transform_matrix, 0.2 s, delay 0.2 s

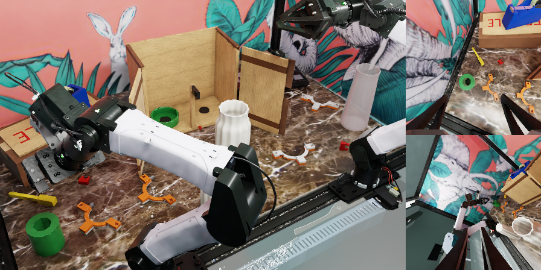R 167 -106 434, 21 98 -3, 50 -14 -85, 24. L 207 415 220, 60 27 -75, 30 -95 -11, 97. Camera -474 480 797, 67 -40 -62, -51 -86 0
right matrix: 0.836 0.504 0.215 0.167 -0.166 -0.141 0.976 -0.106 0.523 -0.852 -0.034 0.434; gripper: 0.024
left matrix: 0.740 0.300 0.602 0.207 0.161 -0.948 0.274 0.415 0.653 -0.105 -0.750 0.220; gripper: 0.097

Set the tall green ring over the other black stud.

right matrix: 0.825 0.519 0.224 0.170 -0.174 -0.144 0.974 -0.107 0.538 -0.843 -0.029 0.434
left matrix: 0.666 0.480 0.571 0.203 0.336 -0.876 0.346 0.455 0.666 -0.038 -0.745 0.166; gripper: 0.098
